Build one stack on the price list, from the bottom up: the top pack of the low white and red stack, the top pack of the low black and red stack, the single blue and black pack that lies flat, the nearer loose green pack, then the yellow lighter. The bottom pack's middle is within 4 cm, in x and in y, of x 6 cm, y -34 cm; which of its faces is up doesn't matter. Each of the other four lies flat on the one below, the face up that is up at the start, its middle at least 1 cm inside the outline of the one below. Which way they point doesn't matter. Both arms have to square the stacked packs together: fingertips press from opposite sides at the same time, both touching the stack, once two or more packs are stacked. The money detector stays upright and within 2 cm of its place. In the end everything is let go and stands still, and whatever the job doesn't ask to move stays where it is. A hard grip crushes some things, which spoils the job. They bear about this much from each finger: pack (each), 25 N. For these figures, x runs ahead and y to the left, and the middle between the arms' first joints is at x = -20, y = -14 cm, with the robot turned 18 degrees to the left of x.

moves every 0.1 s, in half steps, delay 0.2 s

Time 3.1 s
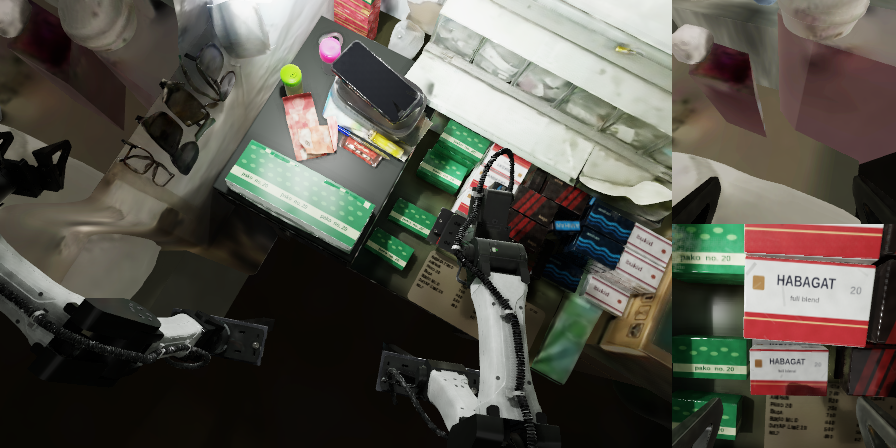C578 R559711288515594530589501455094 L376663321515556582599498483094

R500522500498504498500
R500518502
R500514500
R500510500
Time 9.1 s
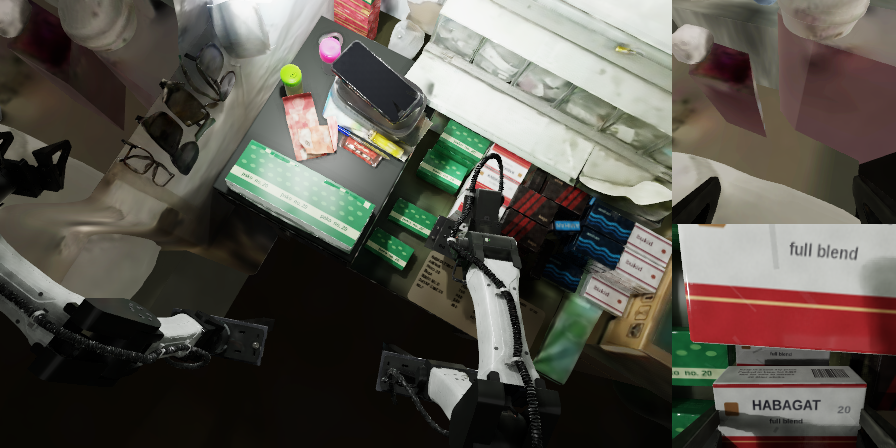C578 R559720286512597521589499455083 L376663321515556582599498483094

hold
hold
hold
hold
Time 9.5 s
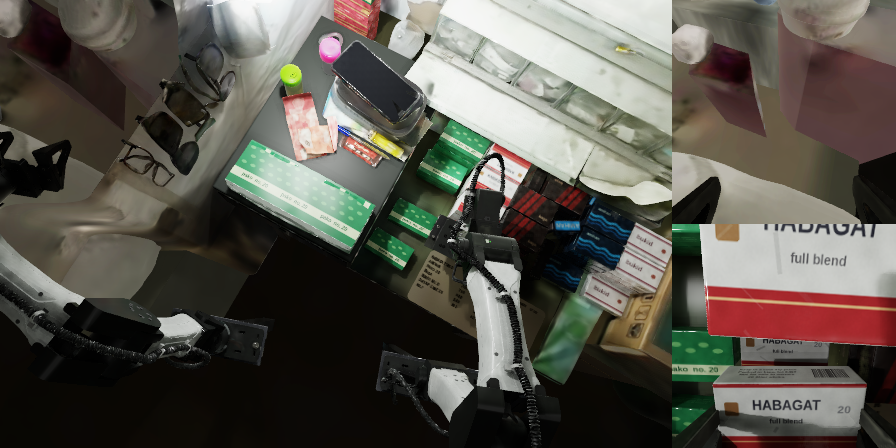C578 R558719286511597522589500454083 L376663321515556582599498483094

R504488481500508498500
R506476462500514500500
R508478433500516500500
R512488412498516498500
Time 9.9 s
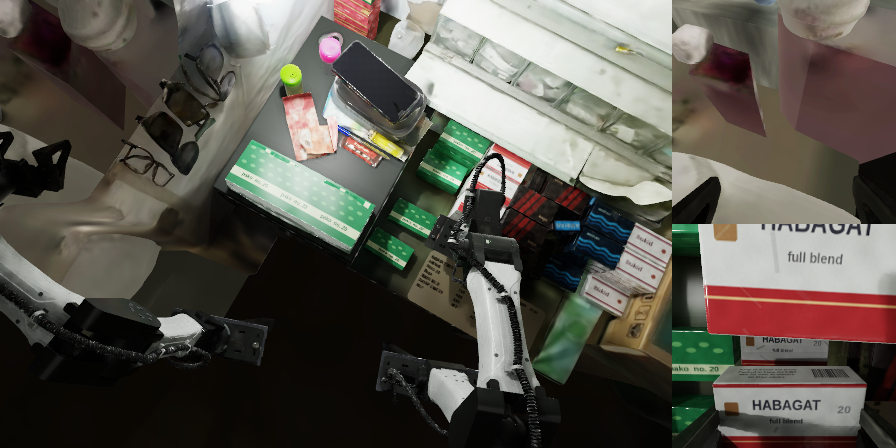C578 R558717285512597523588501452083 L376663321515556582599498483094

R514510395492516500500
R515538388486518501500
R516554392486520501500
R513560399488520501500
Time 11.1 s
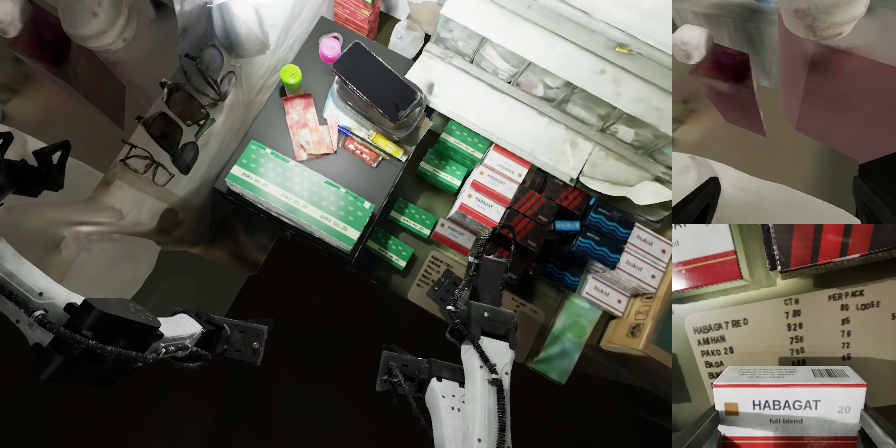C578 R559726258514597519577502436083 L376663321515556582599498483094

R513536495497506495500
R511538494497504495500
R511540494497504497500
R510538492497504497500
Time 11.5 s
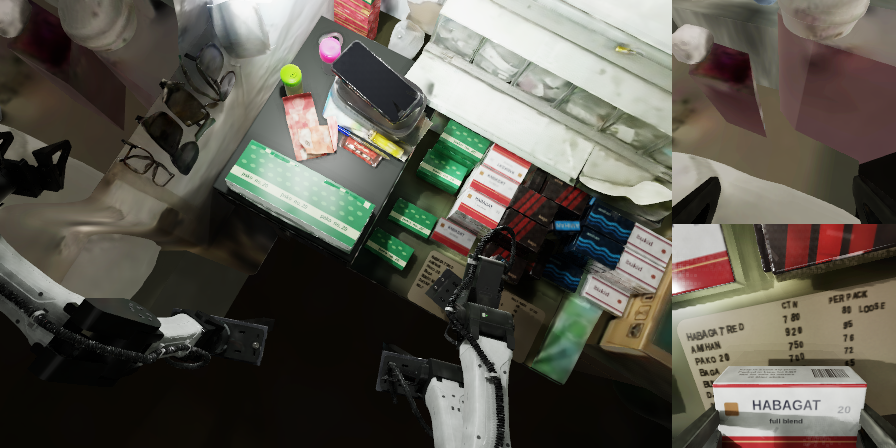C578 R560728259514597520576502435083 L376663321515556582599498483094

R510532492497504497500
R510526492495504497500
R510524490495504497500
R510522490495504497500
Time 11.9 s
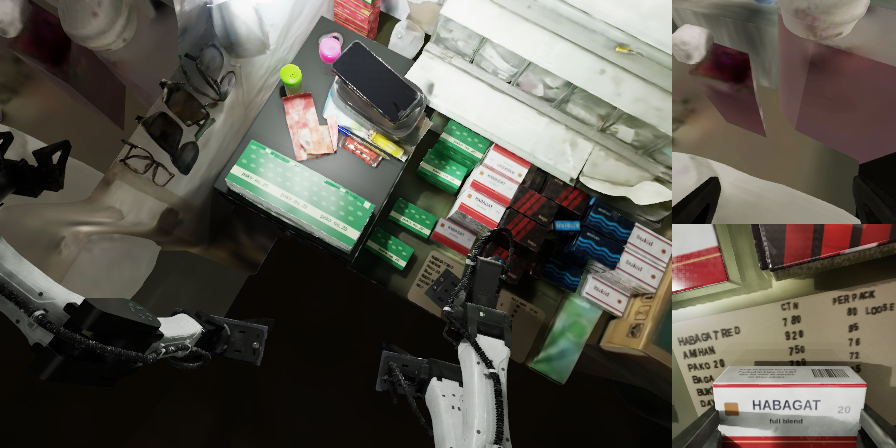C578 R560730259515597521576502435083 L376663321515556582599498483094

R510522490495504497500
R510522488495504497500
R508518490495502497500
R505510495
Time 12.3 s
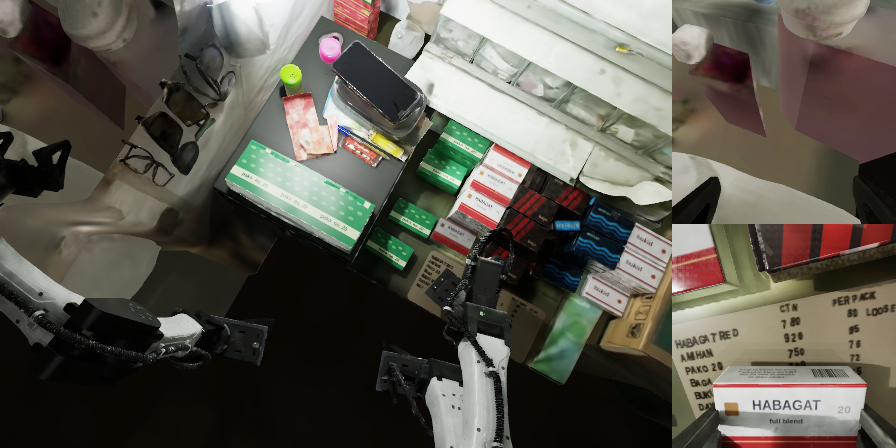C578 R560732258515597519575502434083 L376663321515556582599498483094

R504504499
hold
hold
hold
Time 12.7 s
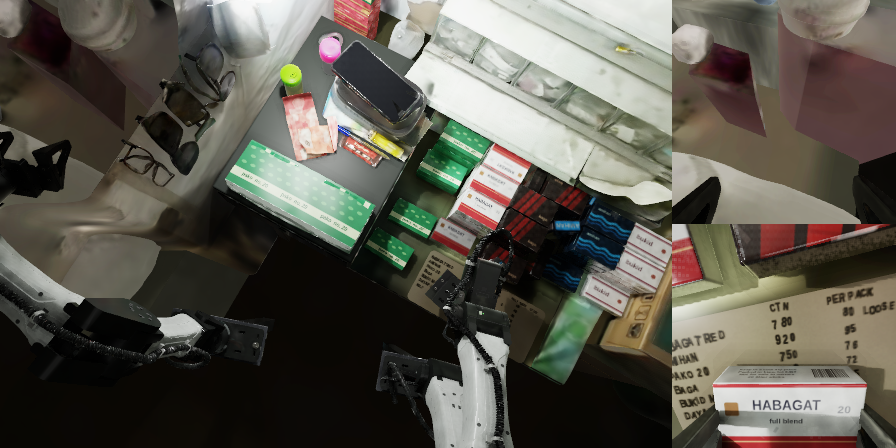C578 R561733258516597519575500433083 L376663321515556582599498483094

hold
R500500498498500500512
R500500498498500500512
R500500498500500500507
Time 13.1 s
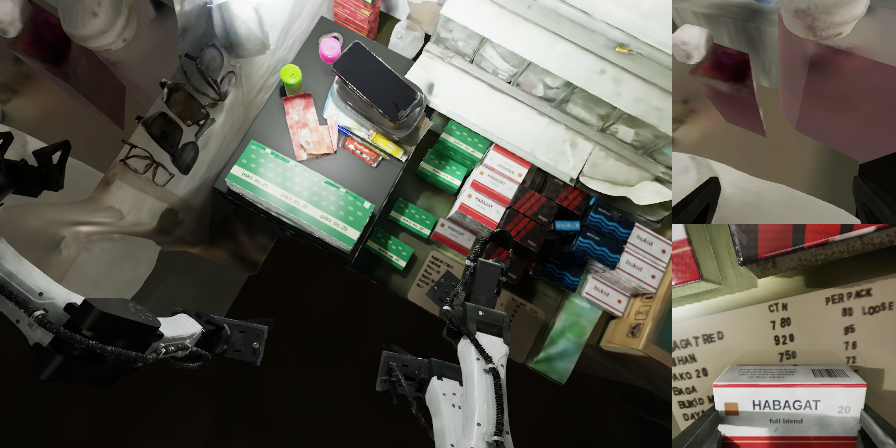C578 R561733258516597518575500433090 L376663321515556582599498483094

hold
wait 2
R498474498
R500450498
R515420513502492500500
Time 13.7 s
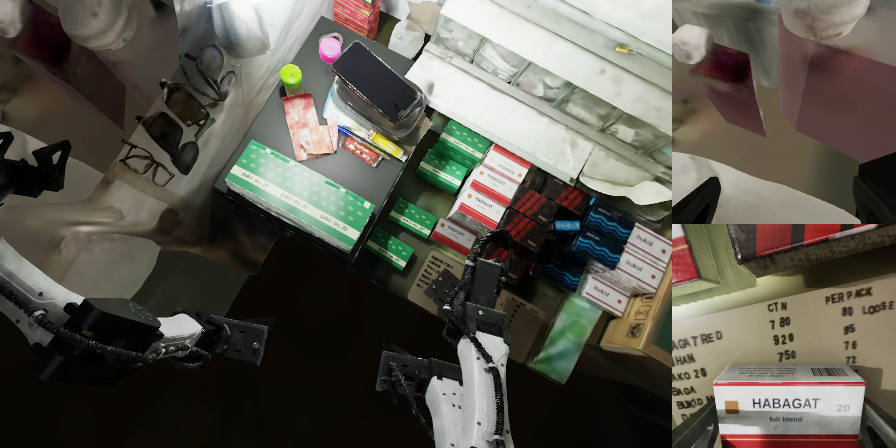C578 R561733258516597518575500433093 L376663321515556582599498483094

R533400528502484498500
R556398543500478500500
R566408549495472503500
R560430548495470505500
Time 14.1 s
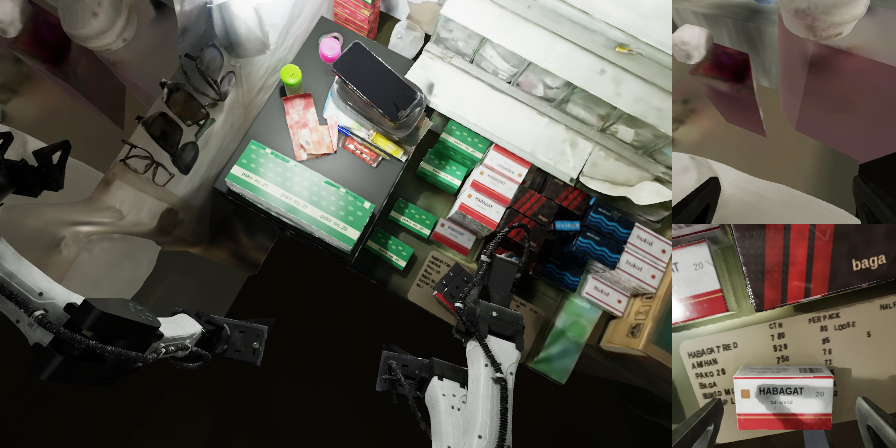C578 R568719262520595522575499433093 L376663321515556582599498483094

R540448543497468507500
R522460534499470506500
R515468530500474508500
R510472528502478508500
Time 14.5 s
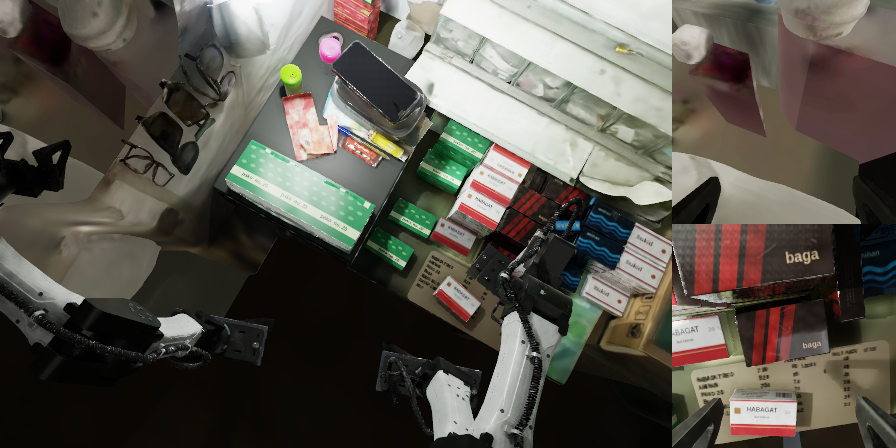C578 R579711268520596520580496440093 L376663321515556582599498483094

R506478525502482508500
R496490519504484507500
R491500516504486507500
R491506516504488507500
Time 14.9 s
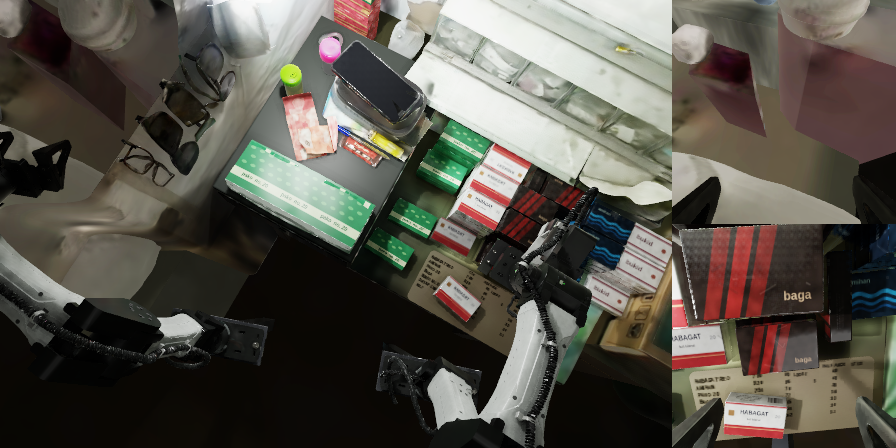C578 R582709270518596520583496445093 L376663321515556582599498483094

R491512514504490507500
R491518514504490507500
R493520516506490507500
R491516516506490507500
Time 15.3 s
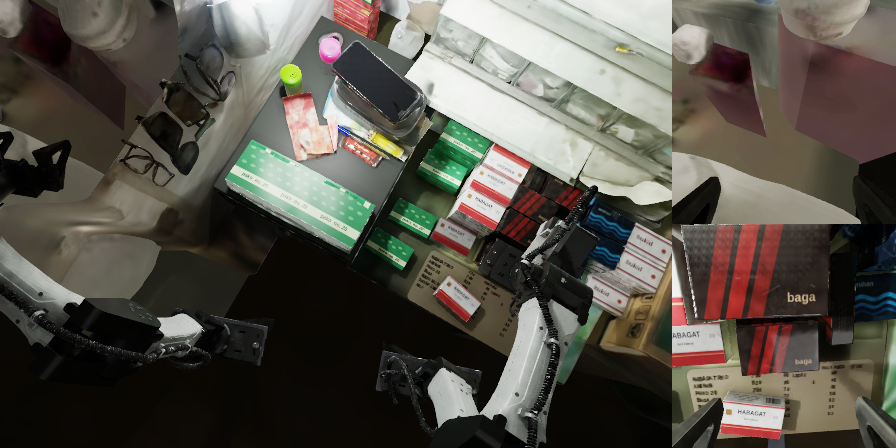C578 R582710270517596520585496447093 L376663321515556582599498483094

R494510518506492507500
R492506518506492507500
R491504516506494507500
R491504516506494507500
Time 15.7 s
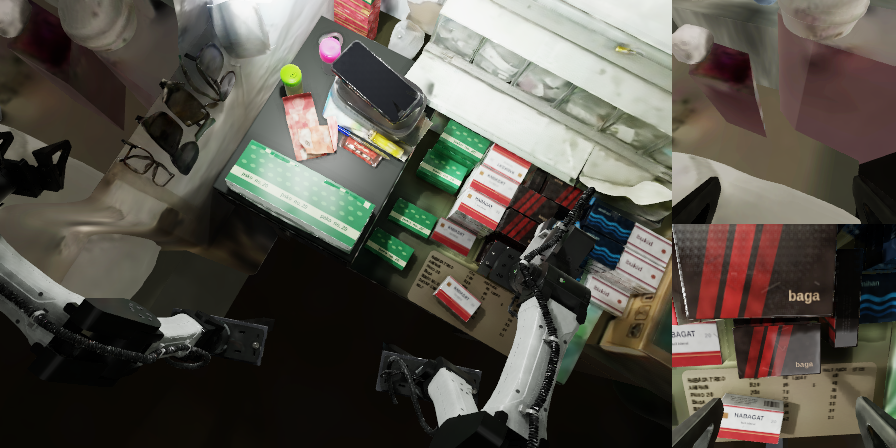C578 R583711270517597520585496448093 L376663321515556582599498483094

R491502516506494507500
R492502512505494505500
R494500510505496503500
R497498505
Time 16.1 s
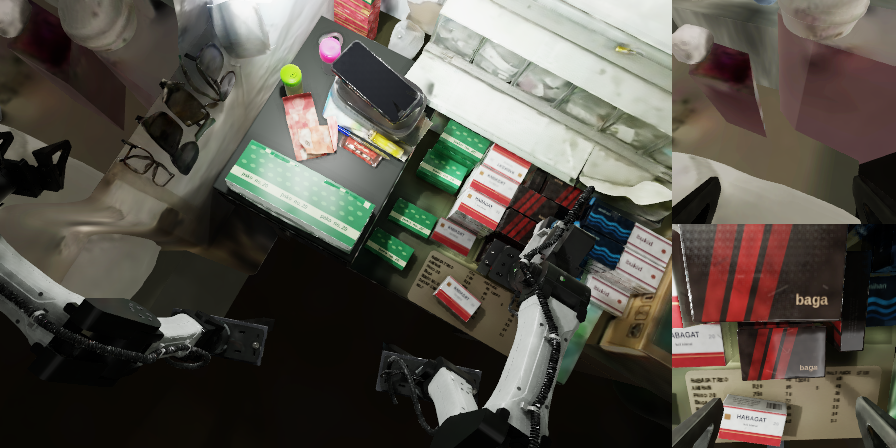C578 R582712272514597521586498449093 L376663321515556582599498483094

hold
hold
hold
hold
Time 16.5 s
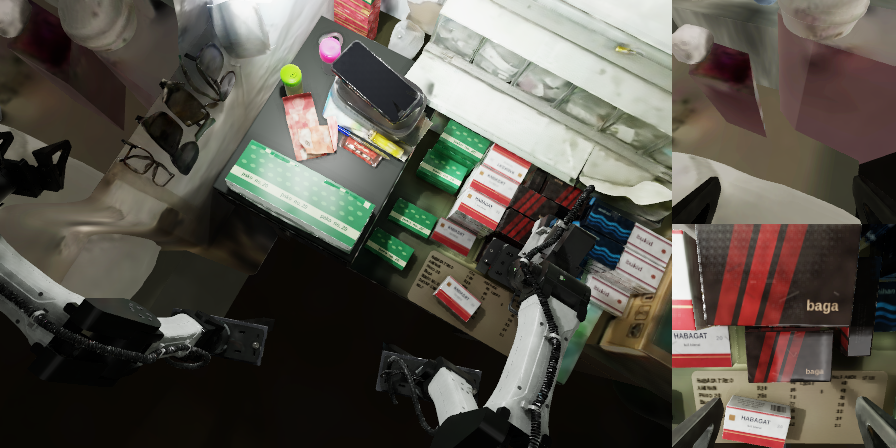C578 R581712272513596523587500450093 L376663321515556582599498483094

R503524503498504500500
R506542507496506501500
R508544507496506501500
R508542509498508500500
R508534510502508498500
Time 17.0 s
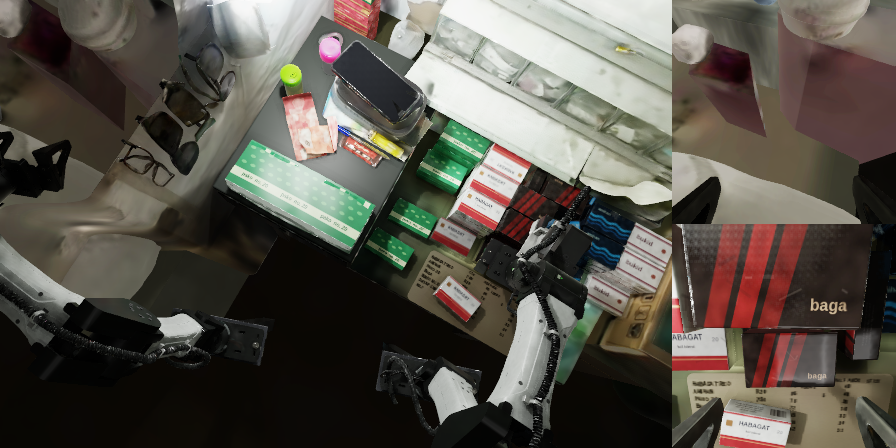C578 R581717272512597521587500450093 L376663321515556582599498483094

R508532510502510498500
R508528509500510498500
R508524507500508498500
R507520505500508498500
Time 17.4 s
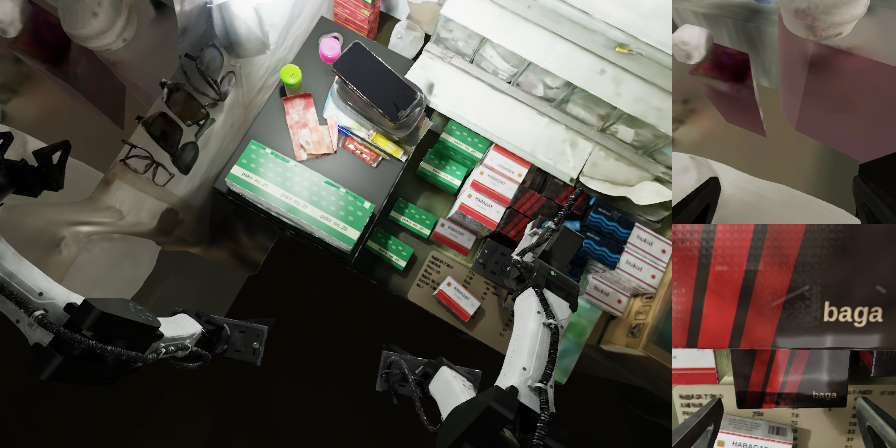C578 R582722273512597521586500449093 L376663321515556582599498483094

R504522501500506498500
R504522501500506498500
R504522501498506498500
R504518501498506498500
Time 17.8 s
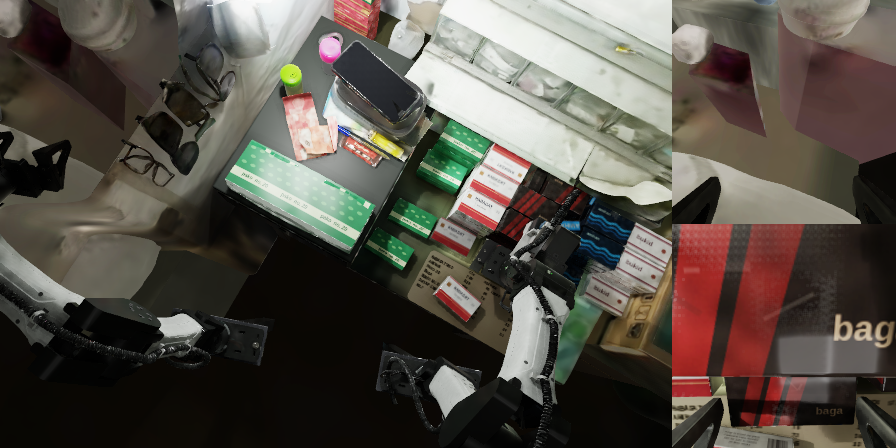C578 R582725273512597522586500449093 L376663321515556582599498483094

R504512501498506498500
R502506502498506498500
R502504500498506498500
R502504500498506498500
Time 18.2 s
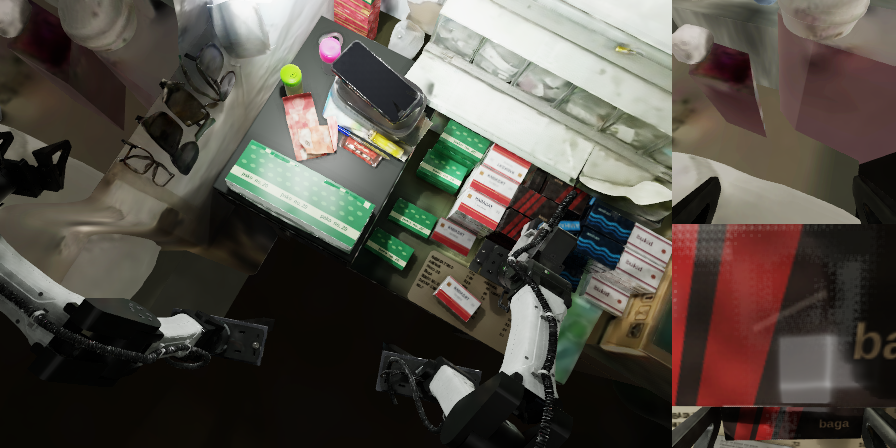C578 R582726274512597522586500449093 L376663321515556582599498483094

R503504497498506498500
R503504497498506498500
R503504497
R502502498
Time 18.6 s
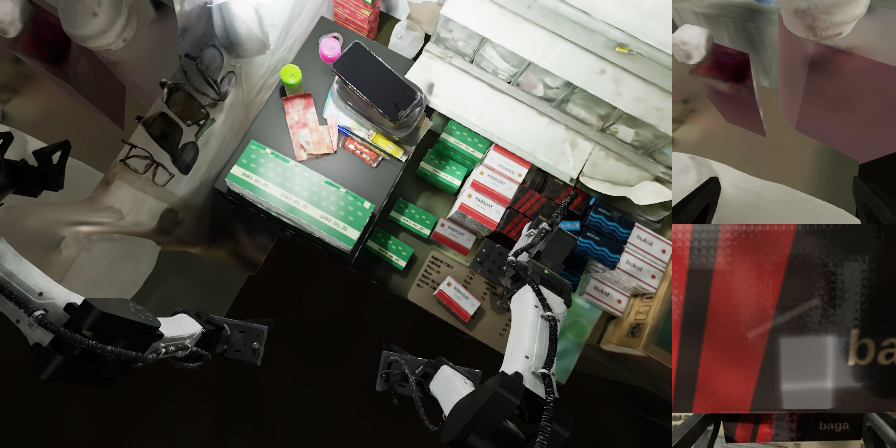C578 R582726274512597522585501447093 L376663321515556582599498483094

hold
hold
hold
R500500500500498500495
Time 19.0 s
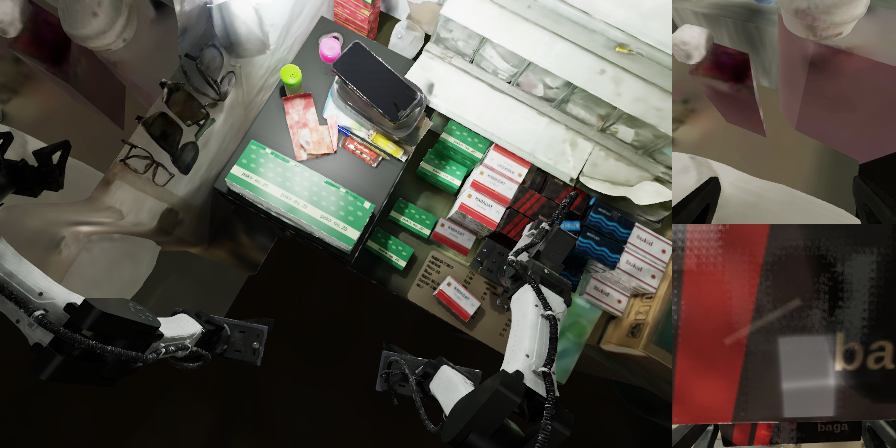C578 R583727274513597521584500446093 L376663321515556582599498483094

R500500500500498500495
R500500500500498500495
R500500500500498500495
R500500500500498500495
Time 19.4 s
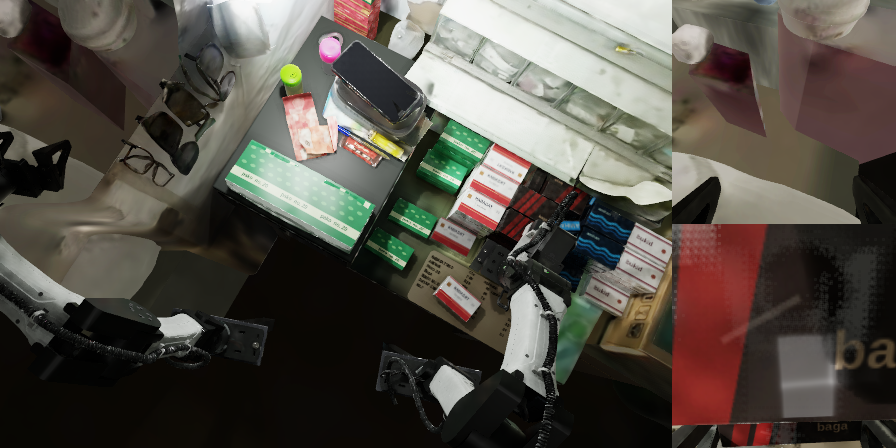C578 R583727274513597521584500446089 L376663321515556582599498483094

hold
hold
hold
hold
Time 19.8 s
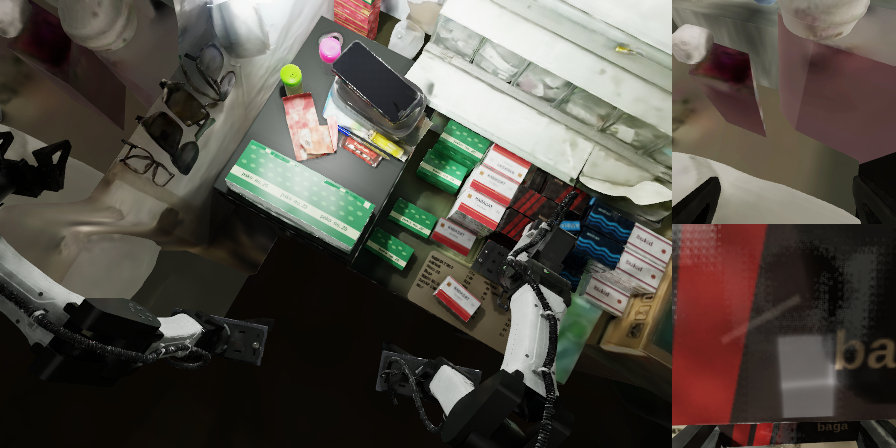C578 R583727274513597521584500446084 L376663321515556582599498483094

R495480497
R493458495
R487436495
R481412498
R486420503
R489446498
R494472491
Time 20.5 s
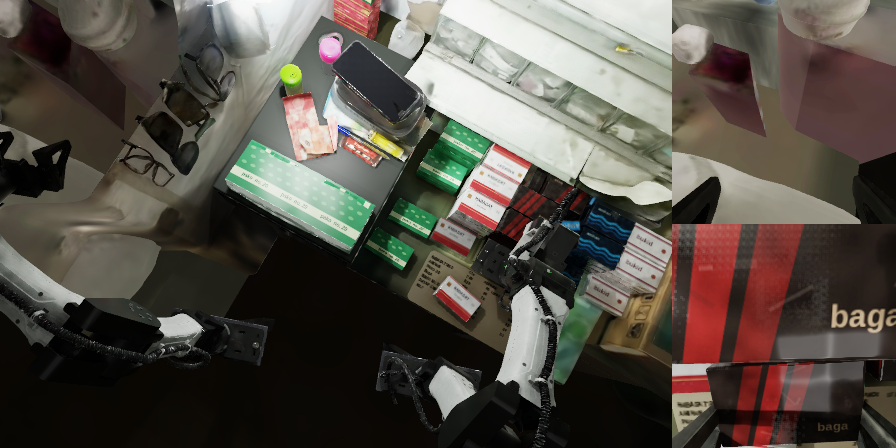C578 R581719274513597522585500448084 L376663321515556582599498483094

R494478493
R497476497
R500476500
R502476502
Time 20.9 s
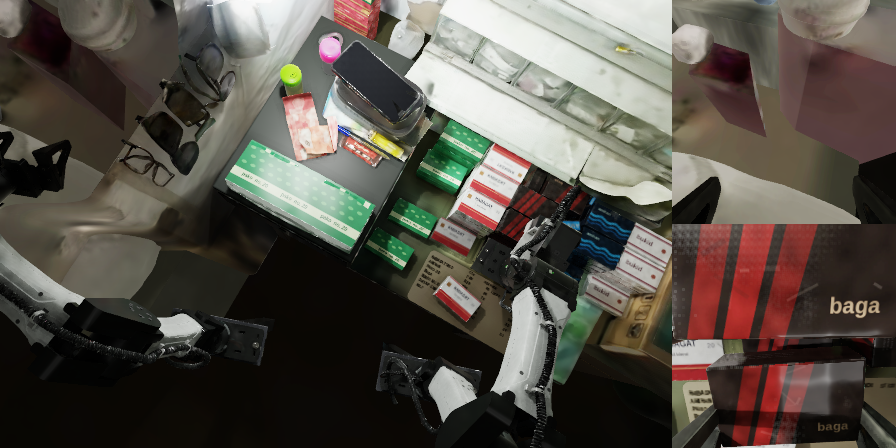C578 R580718273512597520585500448084 L376663321515556582599498483094

R503480503
R502490502
hold
hold
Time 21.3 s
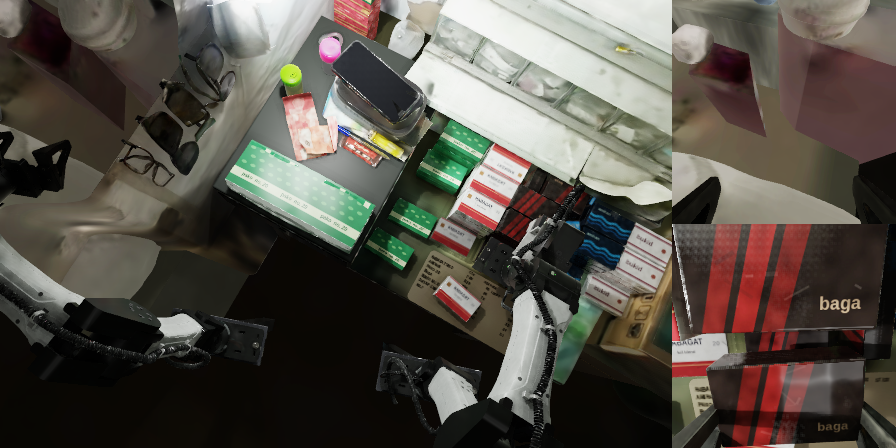C578 R580716273513597521585500447084 L376663321515556582599498483094

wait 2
R480506484500506500500
R458512466500512500500
R438520448500516500500
R428532432497518503500
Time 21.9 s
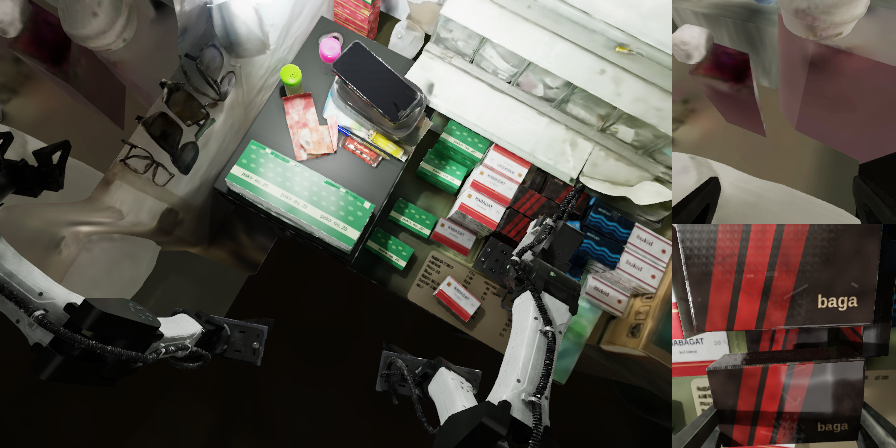C578 R578714273515596523584500445084 L376663321515556582599498483094

R431538427493520504500
R453534443491518504500
R462538447491520504500
R467540452491522504500
